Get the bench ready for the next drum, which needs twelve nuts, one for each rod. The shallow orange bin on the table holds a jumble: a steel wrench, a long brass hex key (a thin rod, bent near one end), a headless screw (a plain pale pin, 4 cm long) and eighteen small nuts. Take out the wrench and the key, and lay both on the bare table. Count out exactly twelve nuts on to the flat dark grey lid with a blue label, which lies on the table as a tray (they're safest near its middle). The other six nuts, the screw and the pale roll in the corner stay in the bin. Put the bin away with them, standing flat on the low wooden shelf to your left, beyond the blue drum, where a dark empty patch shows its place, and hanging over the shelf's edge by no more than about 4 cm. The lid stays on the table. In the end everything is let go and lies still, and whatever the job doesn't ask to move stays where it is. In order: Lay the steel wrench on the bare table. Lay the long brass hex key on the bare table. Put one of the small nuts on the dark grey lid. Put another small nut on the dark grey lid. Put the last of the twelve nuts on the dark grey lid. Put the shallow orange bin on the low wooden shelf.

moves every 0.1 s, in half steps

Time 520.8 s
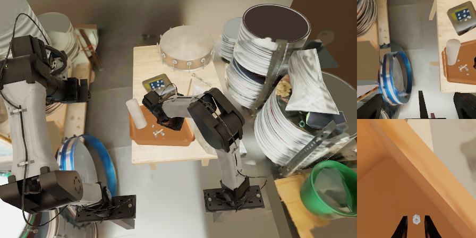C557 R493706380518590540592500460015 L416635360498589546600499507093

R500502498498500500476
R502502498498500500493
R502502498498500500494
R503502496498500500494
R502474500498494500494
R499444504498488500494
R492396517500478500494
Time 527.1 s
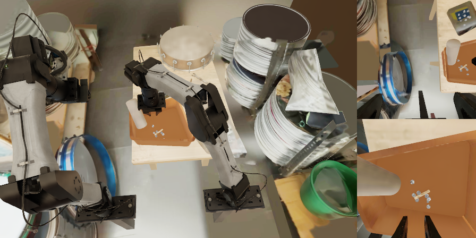C557 R471685373497600502600502509023 L416635360498589546600499507093

R506578406476550495500
R506584438480540495500
R509564465488528496500
R509552475491520495500
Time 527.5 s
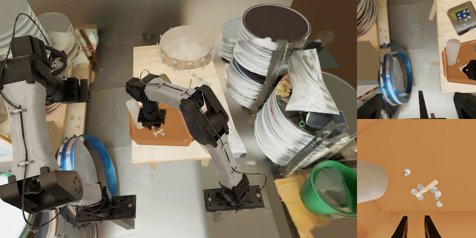C557 R471696365497600494600502491023 L416635360498589546600499507093

R509542479491514495500
R511540481491510493500
R511536481493508493500
R514534484493506491500
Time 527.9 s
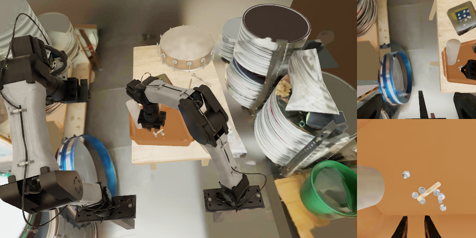C557 R471699364496600493599503487023 L416635360498589546600499507093

R514528484493504491500
R514524484495504491500
R514524484495504491500
R514524484495504491500
R514524486495504491500
R512522483495504491500
R512522483495502491500
R512522483495502491500
R512522483495502491500
R512522483495502493500
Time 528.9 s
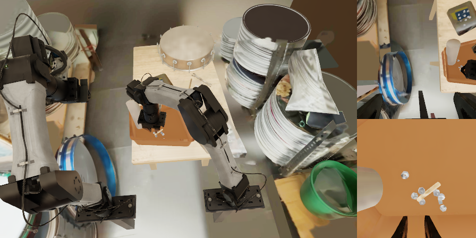C557 R471699364496600493599503487023 L416635360498589546600499507093

R512524483495502493500
R510520487495502493500
R508516489497502494500
R507516491497502494500
